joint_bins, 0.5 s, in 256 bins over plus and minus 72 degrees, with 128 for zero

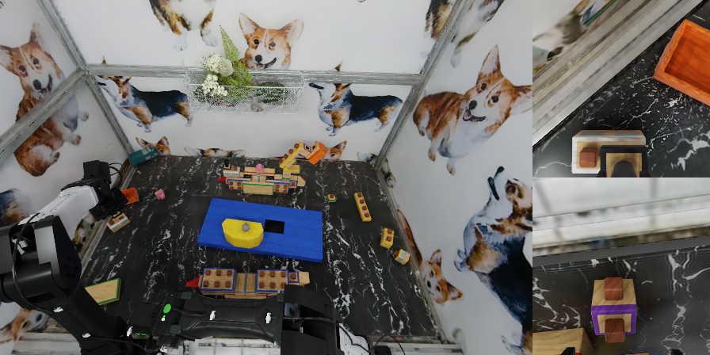R joints 83 122 101 -68 15 -87, 84 109 71, 25 -1 -97, 13 99 3, 52. L joints 19 105 76 -35 -14 -27, 399 482 95, 32 37 -87, 76 -65 1, 18. Camera -49 -51 803, 65 0 -76, 2 -100 2

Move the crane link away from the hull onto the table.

128 128 128 128 127 128 141 128 128 128 128 128 128 0
